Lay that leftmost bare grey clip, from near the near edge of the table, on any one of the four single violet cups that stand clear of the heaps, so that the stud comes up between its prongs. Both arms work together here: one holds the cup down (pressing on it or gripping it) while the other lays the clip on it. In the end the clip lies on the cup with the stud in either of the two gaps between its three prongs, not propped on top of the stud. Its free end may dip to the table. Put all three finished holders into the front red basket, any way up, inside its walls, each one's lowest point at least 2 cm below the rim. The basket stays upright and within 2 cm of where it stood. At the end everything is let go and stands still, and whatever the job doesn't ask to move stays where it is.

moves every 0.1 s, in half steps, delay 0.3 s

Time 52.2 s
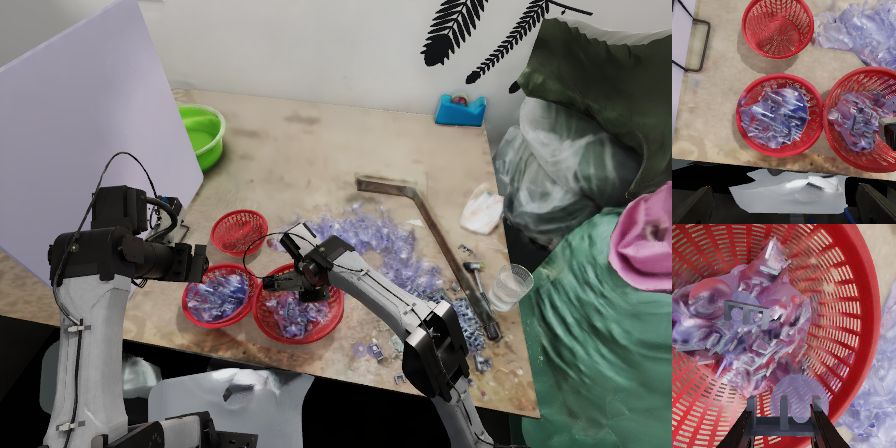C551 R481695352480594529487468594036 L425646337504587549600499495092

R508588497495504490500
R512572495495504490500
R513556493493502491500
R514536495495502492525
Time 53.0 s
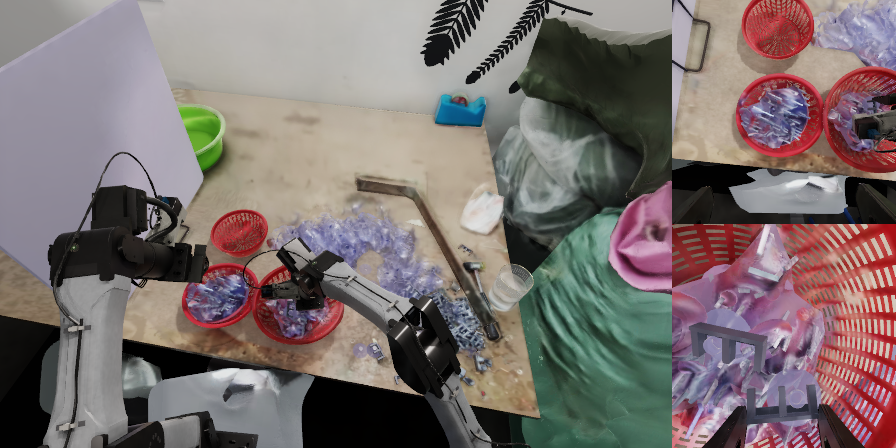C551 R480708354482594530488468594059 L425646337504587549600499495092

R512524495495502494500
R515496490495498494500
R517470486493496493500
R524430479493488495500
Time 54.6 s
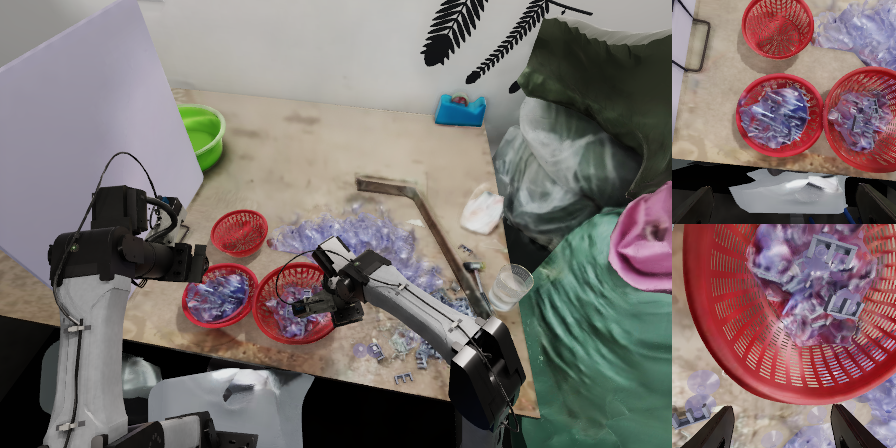C551 R503693336481596519469476592063 L425646337504587549600499495092

R568532461494482503500
R564542461494482503505
R555546464496482502505
R549546467496484502500
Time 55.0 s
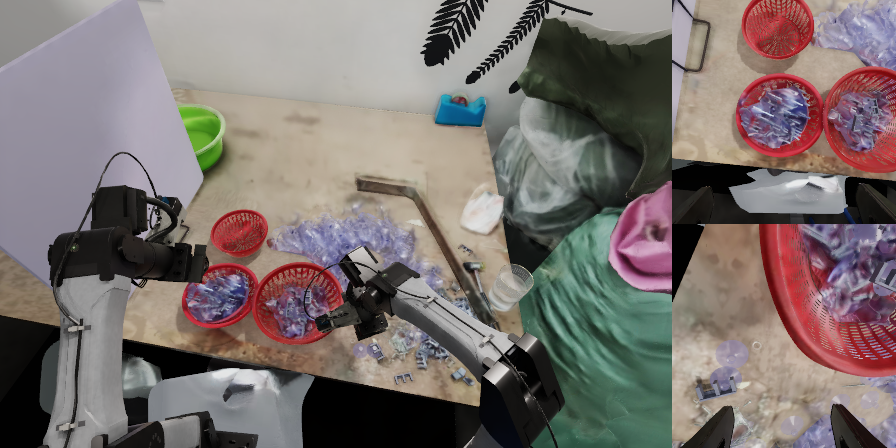C551 R515697330480597515463478591063 L425646337504587549600499495092

R537536474496486502500
R528530479492490501500
R518528484490492499500
R516528484488496497500
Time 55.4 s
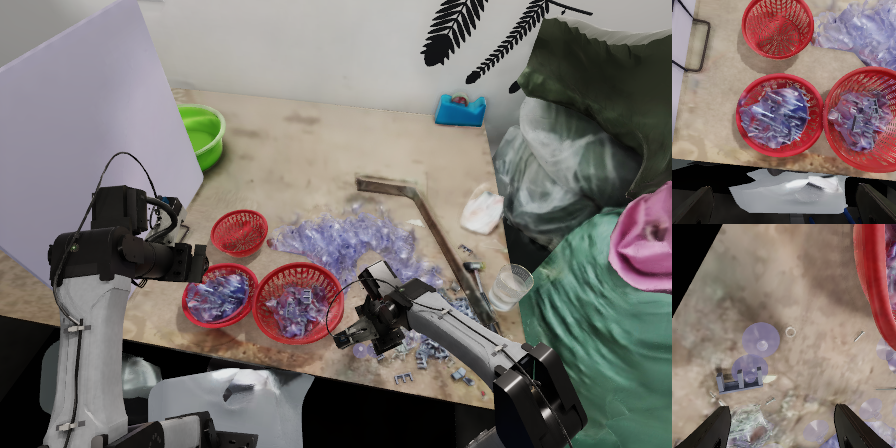C551 R523705325479597512457480588068 L425646337504587549600499495092

R516534484485498496500
R516538484483498496500
R518536482483500496500
R518534482485500496500
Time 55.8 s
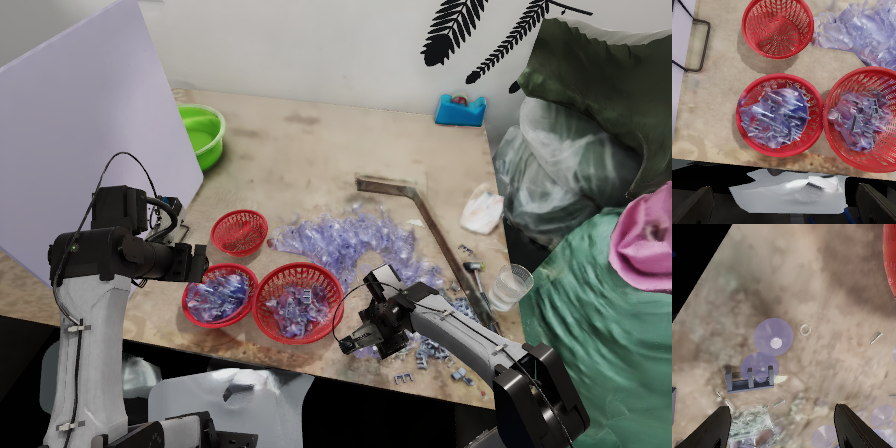C551 R524707325479597510455481587068 L425646337504587549600499495092

R518534482485500496500
R518534482483500494500
R516528482485500496500
R514522484490500497500
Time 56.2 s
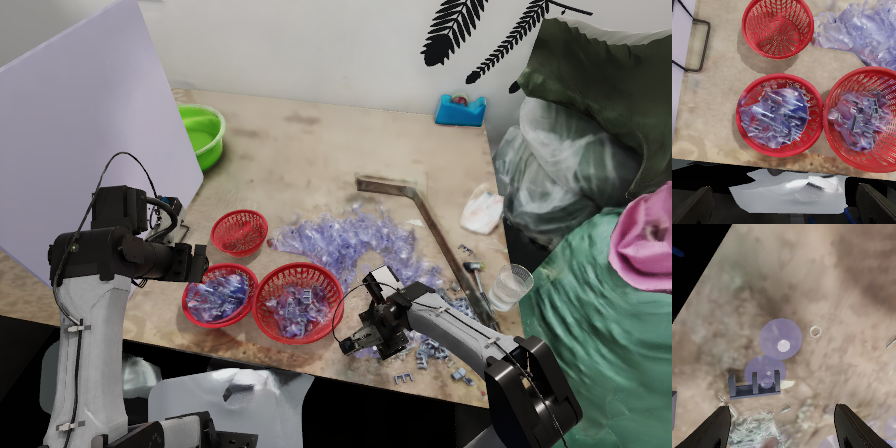C551 R524710324481598507454485588068 L425646337504587549600499495092

R513514487492500499500
R514514484490500499500
R515514486490500499500
R513514487492500499500
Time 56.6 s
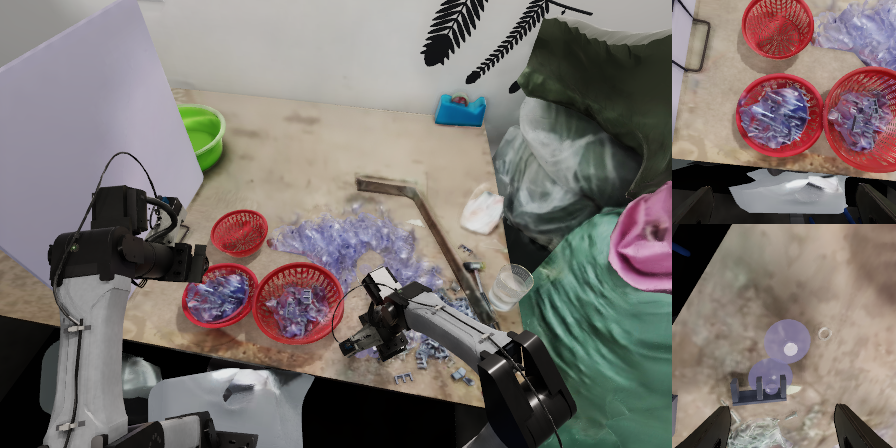C551 R525712323482598504454488588068 L425646337504587549600499495092

R513514487492500499500
R512514485490500497500
R512514485490500497500
R513514487492500499500
R511514487492500499500
R513514487492500499500
R512514485492500497500
R512514485492500497500
R512514485492500497500
R513514487492500499500
R512514485492500499500
R511514487492500499500
R511512489492500499500
R509510491492500499500
R509510491494500499500
R507510491494500499500
R507510493
R507510493
R507510493
R507510493
R507510491
R507508493
R505504493
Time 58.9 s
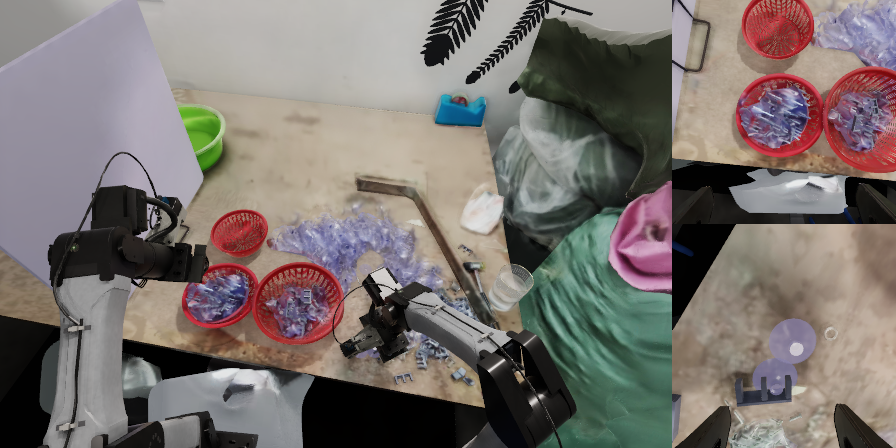C551 R525712323483598503454489588068 L425646337504587549600499495092

R505504493
R503504494
R504504496
R504504496
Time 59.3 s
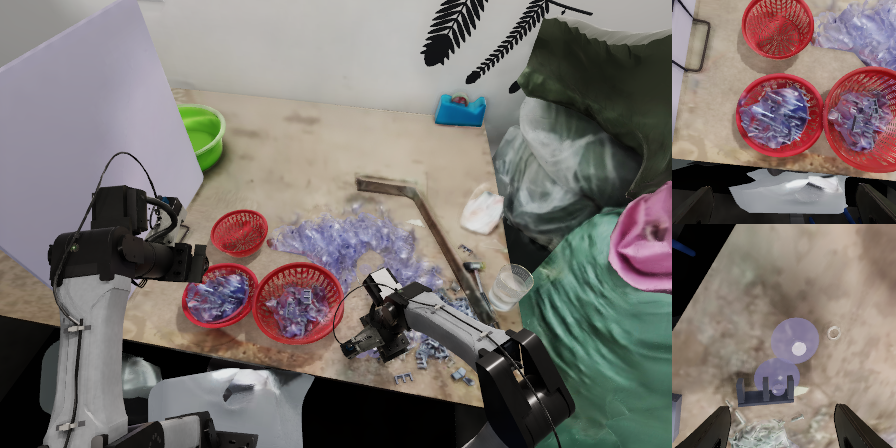C551 R526713323483599503454490588068 L425646337504587549600499495092

R505518491492500499500
R507526489490500497500
R507532489487500495500
R507524489490500497500
R507520491492500497500
R505518491494500497500
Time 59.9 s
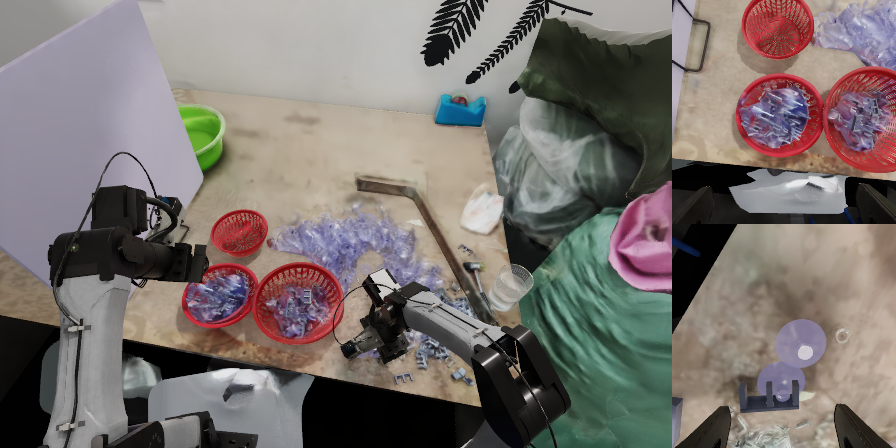C551 R526716322485599499454494588068 L425646337504587549600499495092

R505520489492500497500
R507522489492500497500
R505520489492500497500
R505514491494500499500
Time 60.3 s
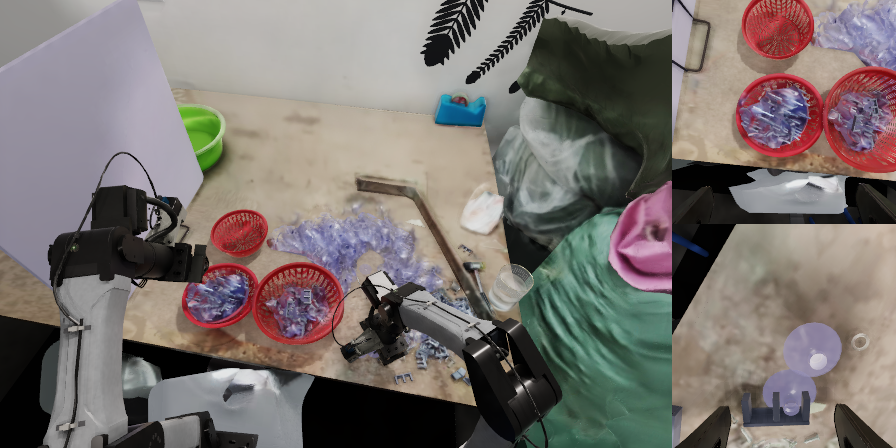C551 R527719321487599495454498589068 L425646337504587549600499495092

R503508494
R504504496
R504504496
R504504496
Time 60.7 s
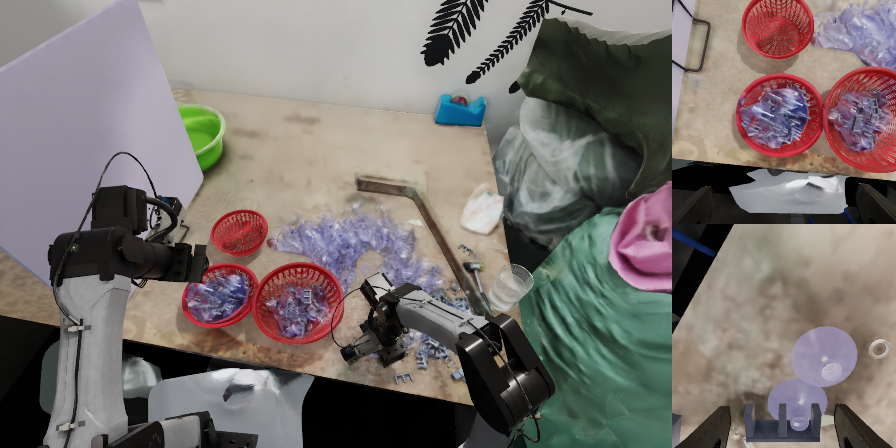C551 R527720321488599493454500589068 L425646337504587549600499495092

R504504496
R504504496
R504504496
R502504496
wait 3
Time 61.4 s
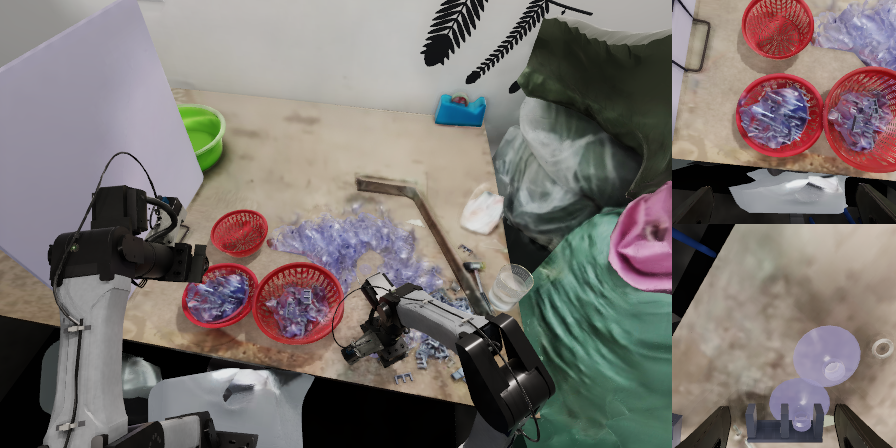C551 R527721320488599492454501589068 L425646337504587549600499495092

hold
R500500500500500498495
R500500500500500498495
R500500500500500500493
R500498500502500500493
R500498500502500500493
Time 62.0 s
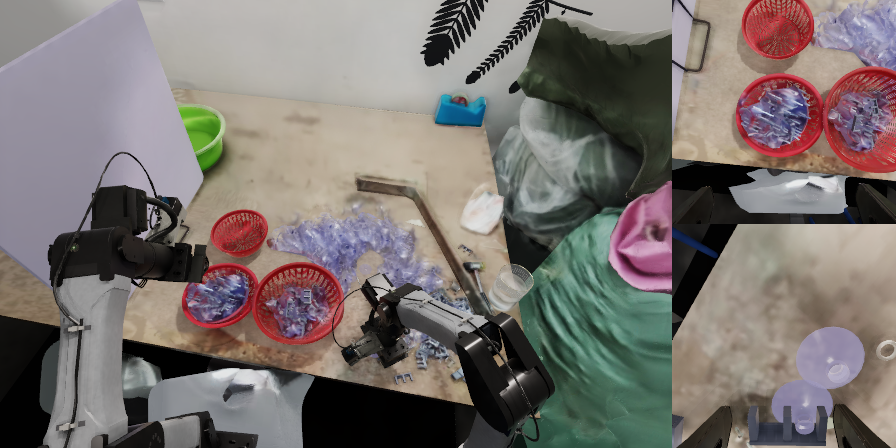C551 R527721320488599492454502589063 L425646337504587549600499495092

R500498500500500500493
R500498500500500500493
R500498500502500500493
R500498500502500500493
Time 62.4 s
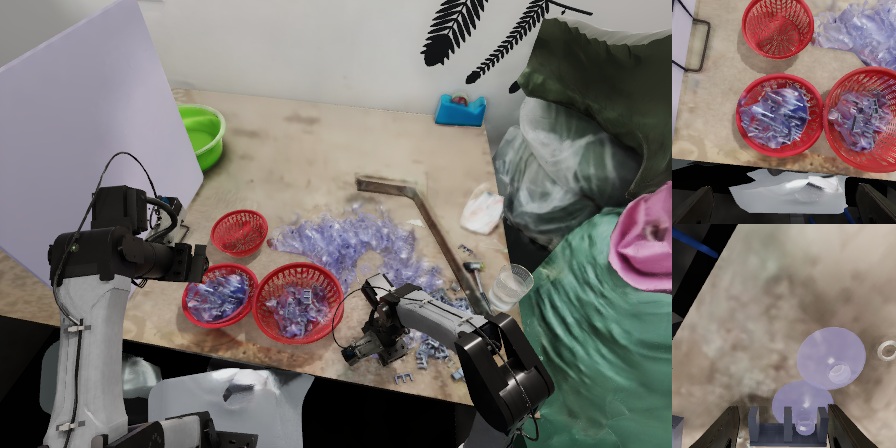C551 R527721320488599492454501589054 L425646337504587549600499495092

R500498500500500500493
R500498500500500500493
R500498500500500500493
R500498500500500500493
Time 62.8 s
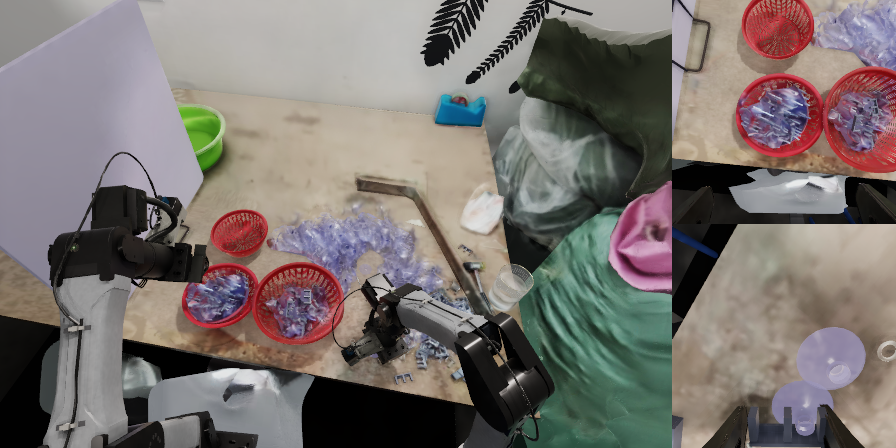C551 R527721320488599492454501589043 L425646337504587549600499495092

R500498500500500500493
R500498500500500500493
R500498500500500500493
R500498500500500500495
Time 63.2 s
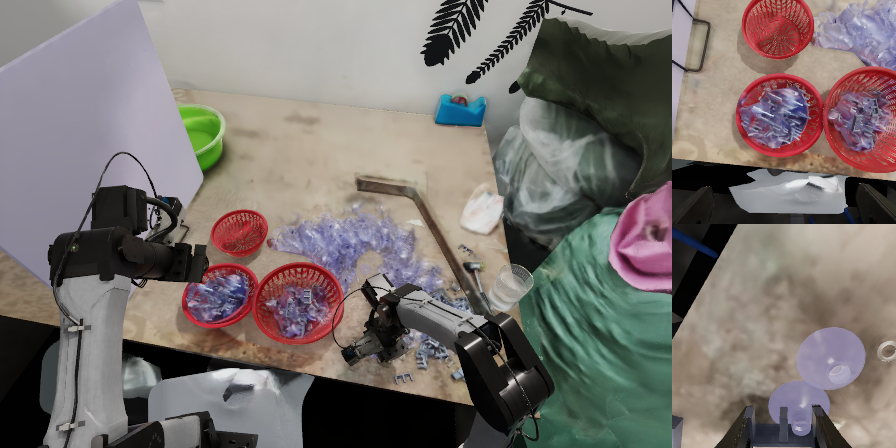C551 R527721320488599492454501589036 L425646337504587549600499495092

R500498500502500500495
R498498502502500500506
hold
hold
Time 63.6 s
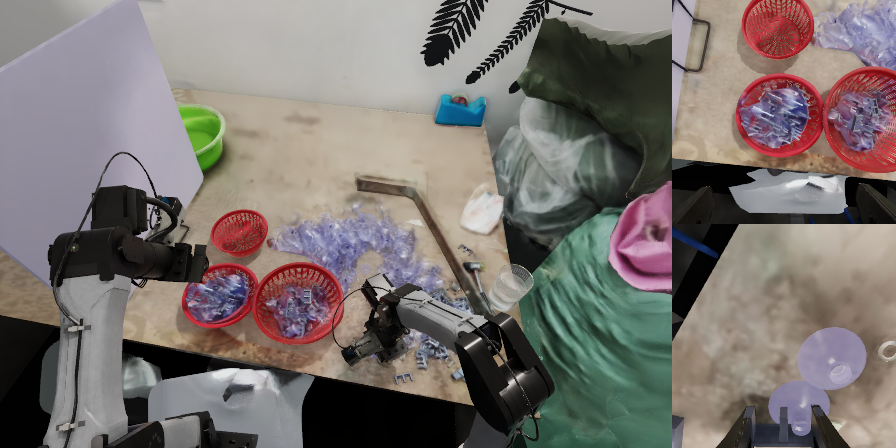C551 R527721320488599492454502589035 L425646337504587549600499495092

hold
R497484506506500501500
R493470511511502505500
R495450513509512505500
R495432513509522507500
R483414526507536509500
R468398540509548511500
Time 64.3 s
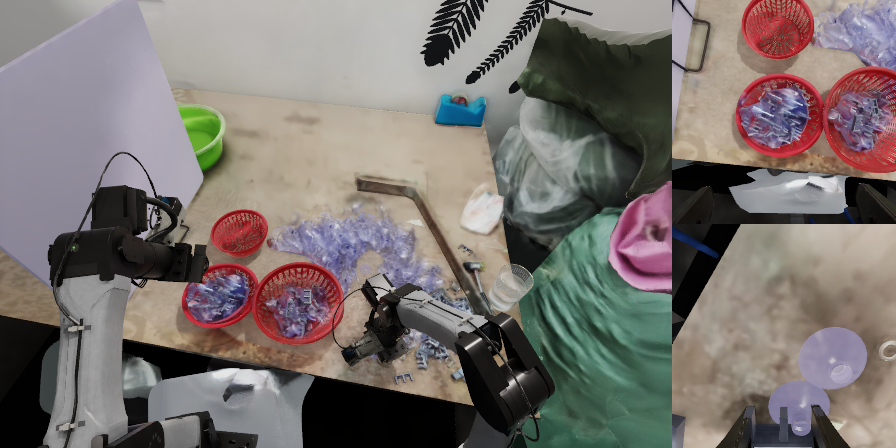C551 R528720319488599491454502589035 L425646337504587549600499495092

R468418540509540511500
R458424539509542511500
R447424536505542510500
R447430536505538510500
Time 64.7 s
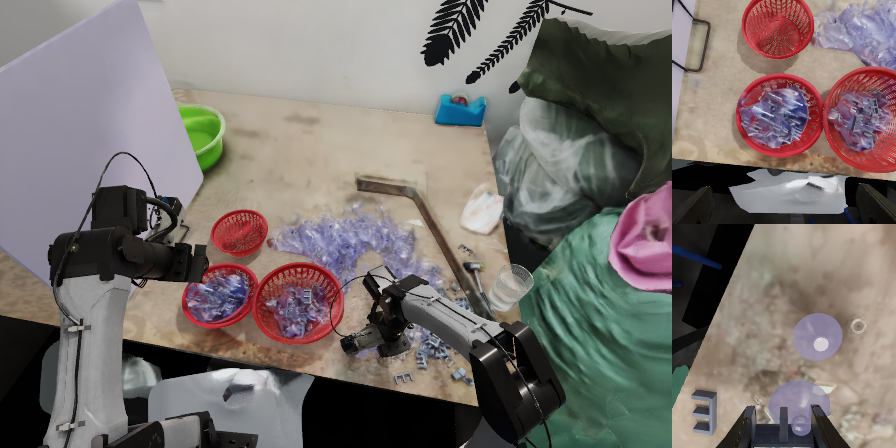C551 R527710321486599493469503595035 L425646337504587549600499495092

R437436535503540510500
R433444531497546506500
R440456526497540506500
R433458529499542508500
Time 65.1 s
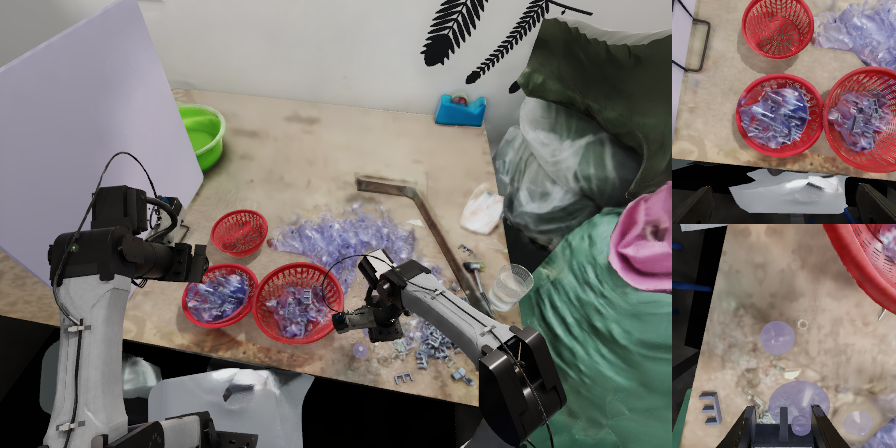C551 R520699326482598497490501599035 L425646337504587549600499495092

R429458532497548508500
R436466527499538508500
R431472527499542508500
R423476530497546506500
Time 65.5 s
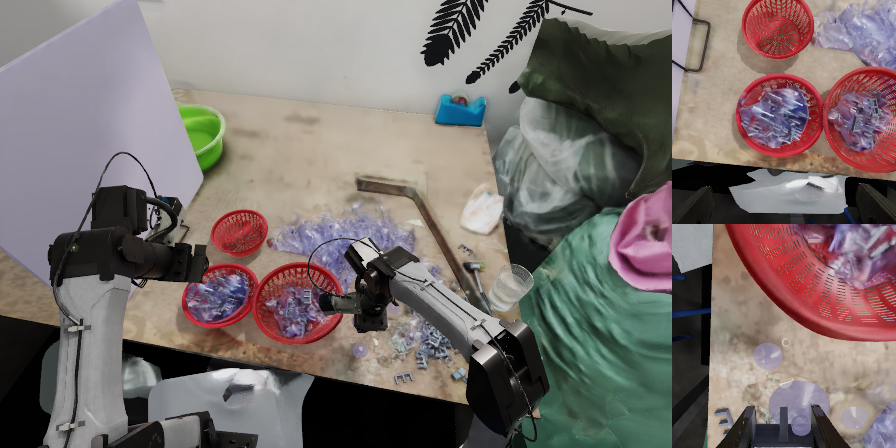C551 R511693330480598498509503600035 L425646337504587549600499495092

R431480527497538506500
R428488526497540506500
R423490530499544506500
R429490528499540506500
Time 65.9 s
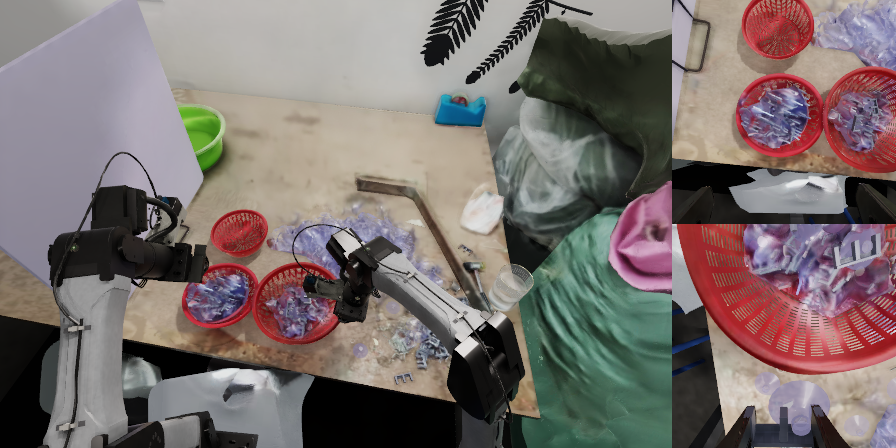C551 R502691334478598500525506597035 L425646337504587549600499495092

R430508523498542504500
R431520529498544504500
R444516524500534504500
R456534521502522504500
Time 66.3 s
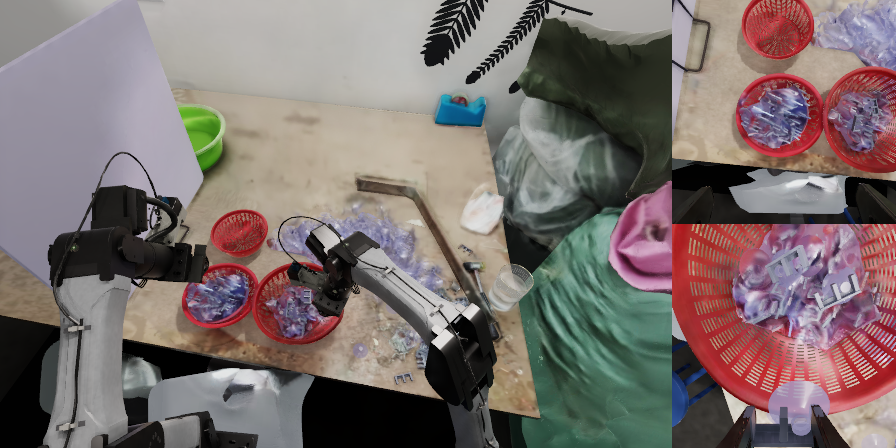C551 R492693337477597500544510589035 L425646337504587549600499495092

R466548520506514503500
R470568517506508501500
R482568502500506496500
R490574497499504494500
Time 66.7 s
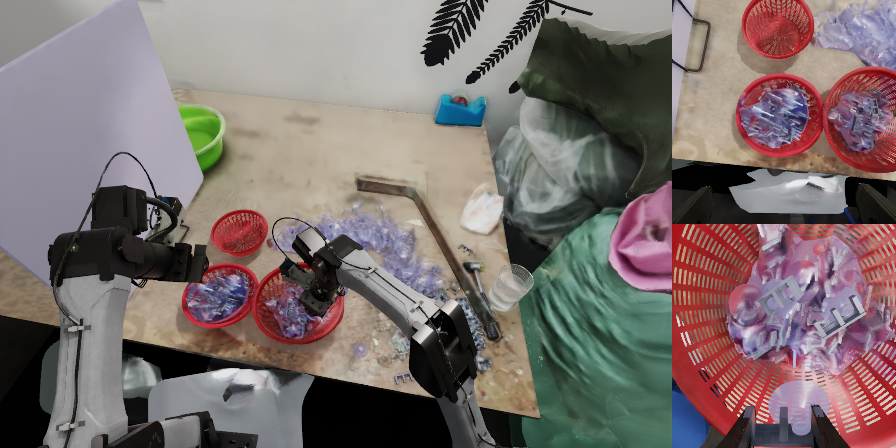C551 R485697341473596504553511584035 L425646337504587549600499495092

R490572501
R492552501
R498534496499502494500
R494514499502502496525
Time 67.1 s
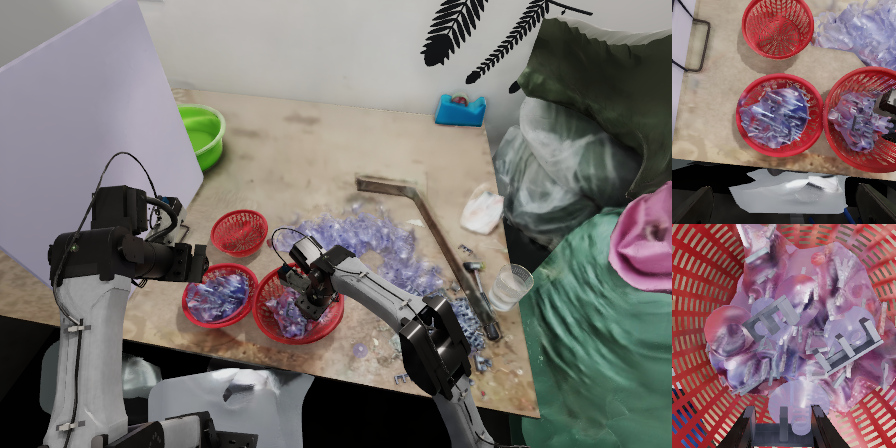C551 R483708341473596504554512584036 L425646337504587549600499495092

R492506501504502498525
R492506501504502498513
R492506501
R492506501
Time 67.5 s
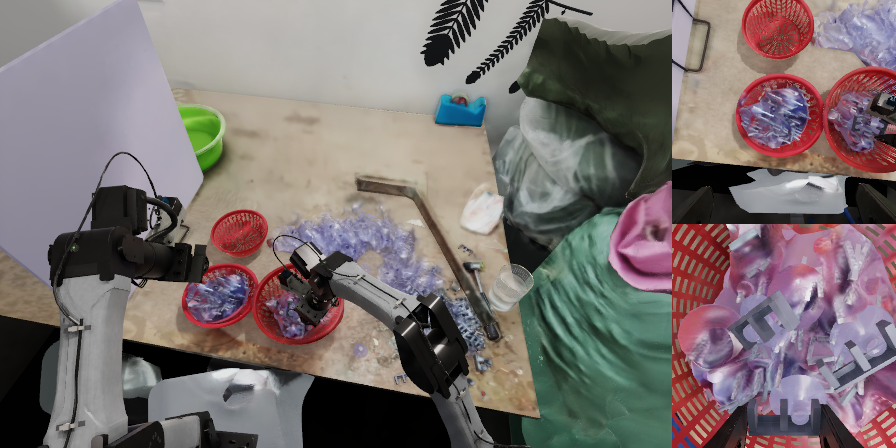C551 R484711341474597502554512583059 L425646337504587549600499495092

R494506501
R498478502504508498500
R506448501502516496500
R514420503500522498500
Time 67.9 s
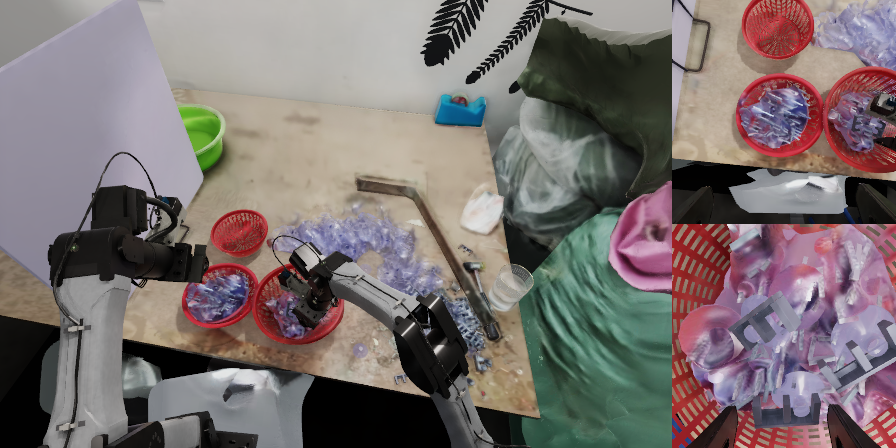C551 R483711340475597503554512583059 L425646337504587549600499495092

R507394511506526503500
R509384511509528505500
R530390503511532507505 L510506499502506504500
R550398495513532509505 L518510498505510506500
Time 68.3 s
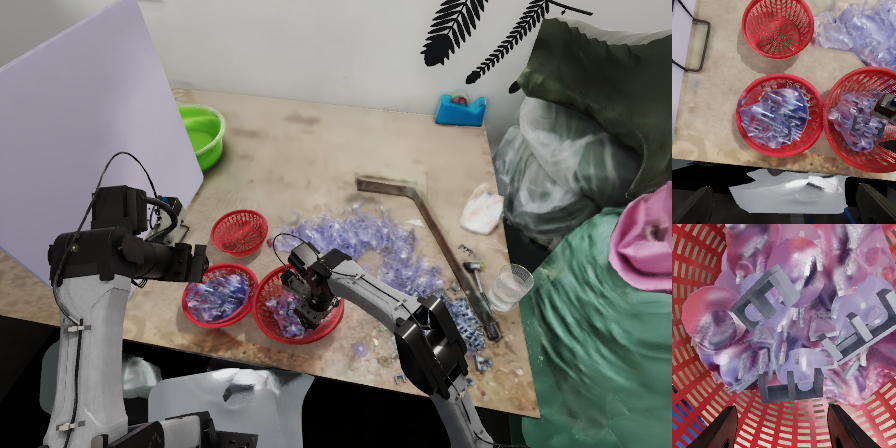C551 R487706338482598499563512577059 L425646337504587549600499495092

R567412485511532505500 L522516496507512507500
R578440480508532503500 L529518491509518511495
R586466479504532502500 L535522488510522515495
R588478477504530500500 L537524488510524517493
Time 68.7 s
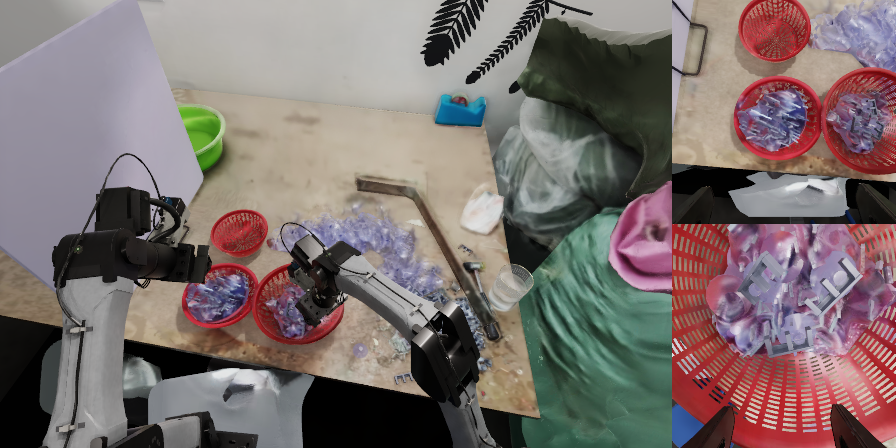C551 R493695334481598503572511568063 L428647338505585552600500491091

R584482477506530501500 L535526488510522517493
R582484475506528501500 L533526490510522519493
R582488473506528501500 L531526489510522519495
R580496473506528501506 L529528491510522519493
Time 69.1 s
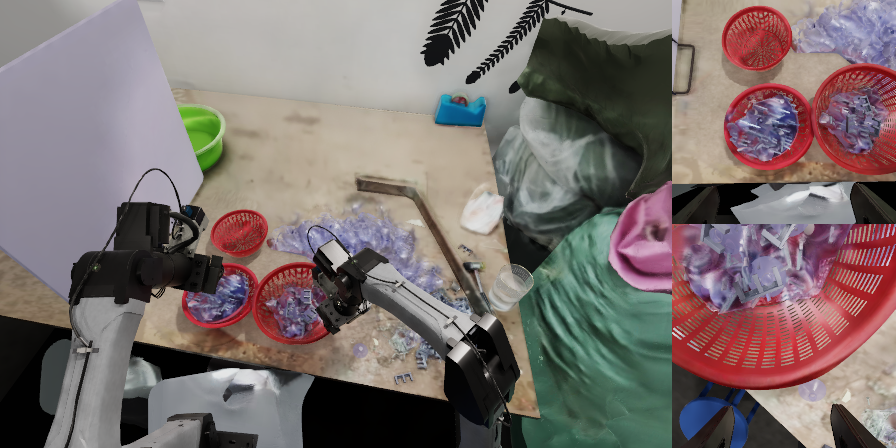C551 R505696329484599504580511559063 L435650337507582557598506480083

R579504471506528501506 L529528491512522519493
R577508472506528499500 L531528491510522519500
R575510472506528499500 L531528491510522521493
R575512472506528499500 L531528493512522521495
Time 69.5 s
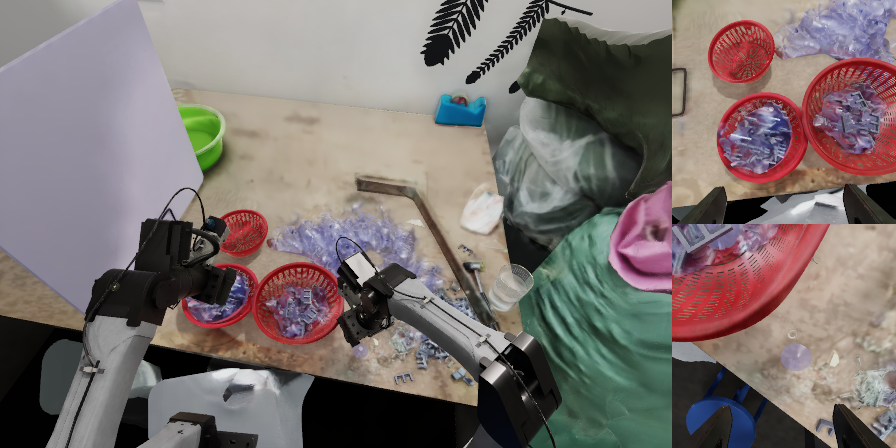C551 R518698322485599505587511548068 L441653336509578561594514468074

R575514472506528499500 L529528493512522521500
R572522474504528498500 L529528491512522521493
R566530475502526498500 L529530491512522521495
R558532478502524496500 L527528493512520521500
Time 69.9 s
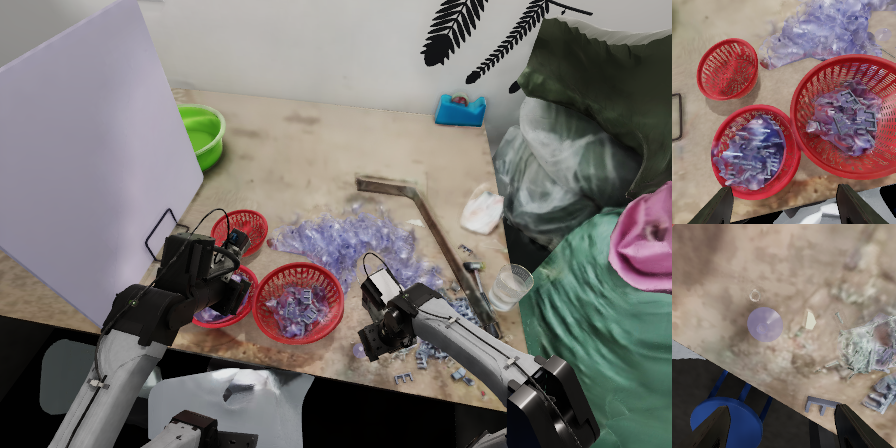C551 R531704314488599505594509534068 L450658335512574566586525456066

R544534481493516493500 L527528493512522521493
R529532489489510489500 L525526493512520521495
R521532494487506489500 L523526494510518519500
R519528494487504489500 L514520495508514517500
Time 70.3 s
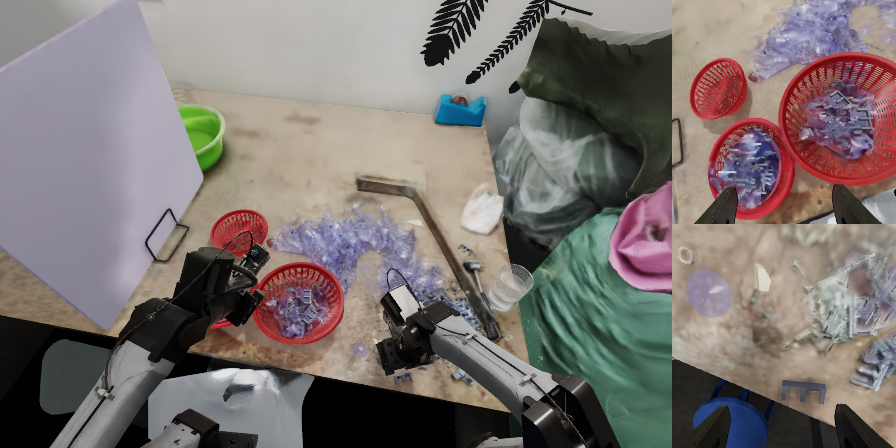C551 R539710310491600503597508525068 L456661335515571569579533448059

R516514498493504493500 L512518497508512515495
R512504501 L512516497509512513495
R511498505 L512516497509510511495
R511498505 L510516495507510511500
